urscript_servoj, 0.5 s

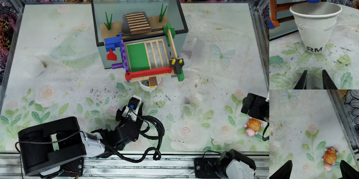R joints -30 51 46 -56 -6 -9, 199 -399 147, 47 -15 -87, -33 -94 -2, 85. L joints -69 105 24 53 -41 -19, 232 5 38, 85 -38 -37, -41 -91 0, 28. Camera -1 3 844, 34 2 -94, 1 -100 -2
servoj([-0.5188, 0.8827, 0.7947, -0.9823, -0.0967, -0.1540]) # right
rq_move(25) # right
servoj([-1.2128, 1.8366, 0.4205, 0.9185, -0.7204, -0.3391]) # left
rq_move(179) # left

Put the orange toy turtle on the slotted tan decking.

servoj([-0.6722, 0.7637, 0.5507, -0.8630, -0.0638, -0.1117]) # right
rq_move(180) # left
